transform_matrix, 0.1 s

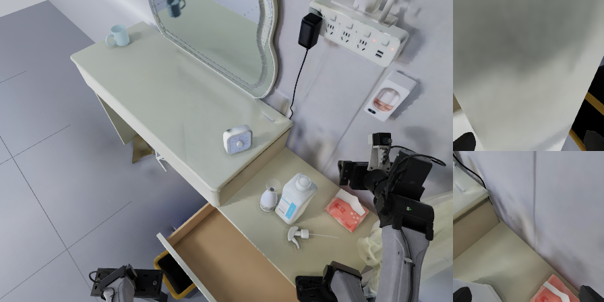R 275 -350 299, 81 3 -58, 1 -100 -3, 92. L -75 71 -63, 76 -43 -49, -37 33 -87, 92. Camera -117 -2 932, 56 2 -83, 3 -100 0
right matrix: 0.580 0.007 0.815 0.275 -0.024 -0.999 0.026 -0.350 0.814 -0.035 -0.580 0.299; gripper: 0.092
left matrix: -0.538 -0.373 0.756 -0.075 -0.838 0.332 -0.433 0.071 -0.090 -0.866 -0.491 -0.063; gripper: 0.092

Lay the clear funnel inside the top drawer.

right matrix: 0.580 0.007 0.815 0.275 -0.024 -0.999 0.026 -0.350 0.814 -0.035 -0.579 0.299
left matrix: -0.505 -0.354 0.787 -0.066 -0.851 0.359 -0.385 0.082 -0.146 -0.864 -0.482 -0.045
